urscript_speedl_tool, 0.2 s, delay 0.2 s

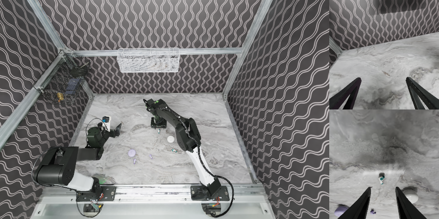R -47 830 487, 0 100 2, 100 0 -4, 50. L -345 770 491, 19 28 94, 97 8 -22, 90. Camera 875, -1 79 62, 100 1 0

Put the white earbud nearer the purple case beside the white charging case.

speedl(in_tool([-0.004, 0.000, 0.030, 0.00, 0.00, 0.00]), a=5) # right
rq_move(115) # right
speedl(in_tool([0.000, 0.000, 0.000, 0.00, 0.00, 0.00]), a=5) # left
rq_move(0) # left
